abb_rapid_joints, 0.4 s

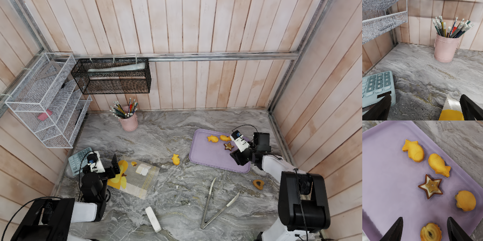R joints -6 99 54 -8 -20 -34, 418 -291 66, 60 29 -75, 53 -84 10, 58. L joints 0 89 13 65 -9 -5, 370 328 115, 97 15 -19, 16 -99 5, 93. Camera -61 -26 894, 64 0 -77, -2 -100 -2
T_ROB_R: MoveAbsJ [-6.3,98.8,53.8,-7.7,-20.3,-34.0], vmax, fine, tool0;
T_ROB_R: g_MoveTo 58.2;
T_ROB_L: MoveAbsJ [-0.4,89.1,13.2,65.2,-8.8,-4.8], vmax, fine, tool0;
T_ROB_L: g_MoveTo 93.2;

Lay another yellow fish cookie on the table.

T_ROB_R: MoveAbsJ [-3.2,109.8,71.2,-19.5,-26.1,-45.3], vmax, fine, tool0;
T_ROB_R: g_MoveTo 59.1;
